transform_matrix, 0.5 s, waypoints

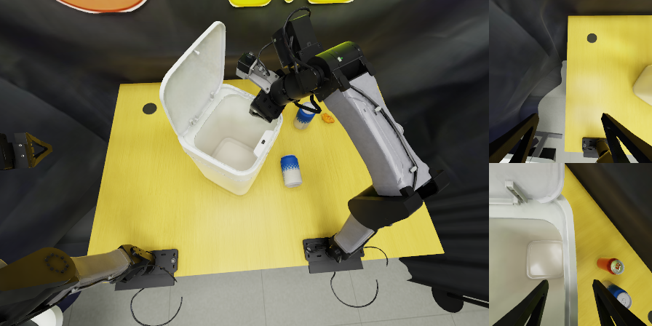R 395 -68 280, 37 41 -83, 81 -58 8, 63. L 272 474 311, 48 2 -87, 2 -100 -2, 92. Camera 58 7 717, 35 -5 -94, -7 -100 3
right matrix: 0.451 0.810 0.374 0.395 0.705 -0.580 0.407 -0.068 0.547 0.080 -0.834 0.280; gripper: 0.063
left matrix: 0.875 0.015 0.484 0.272 0.005 -1.000 0.022 0.474 0.484 -0.017 -0.875 0.311; gripper: 0.092

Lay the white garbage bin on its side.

right matrix: 0.484 0.804 0.345 0.393 0.718 -0.590 0.368 -0.068 0.500 0.070 -0.863 0.266; gripper: 0.062
left matrix: 0.875 0.015 0.484 0.272 0.005 -1.000 0.021 0.474 0.484 -0.016 -0.875 0.311
